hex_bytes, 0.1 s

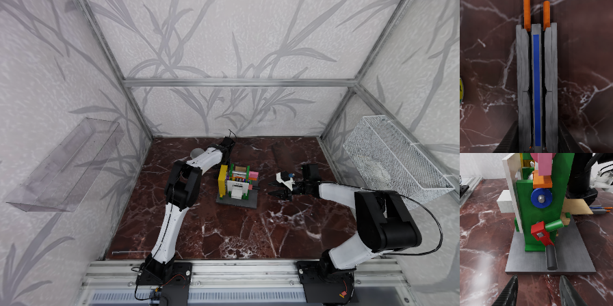R 191 690 359, -93 34 15, 16 0 99, 44. L -54 779 546, -10 93 36, 99 13 -7, 36. Camera 800, 0 77 64, 100 0 0

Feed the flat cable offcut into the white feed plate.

8008008008008008008727FE8017F68007F27FDBC3
